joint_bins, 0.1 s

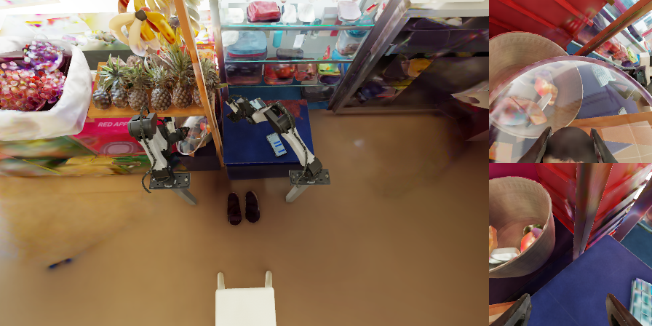R joints 40 152 94 19 -9 -5, 460 46 197, 49 61 -62, 77 -64 -3, 70. L joints 7 114 11 67 35 -22, 312 308 268, 73 -49 -48, -13 -78 61, 40. Camera -338 -14 1498, 33 -1 -94, -3 -100 0

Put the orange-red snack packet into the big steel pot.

126 123 123 127 127 127 193 127 131 131 129 127 127 0
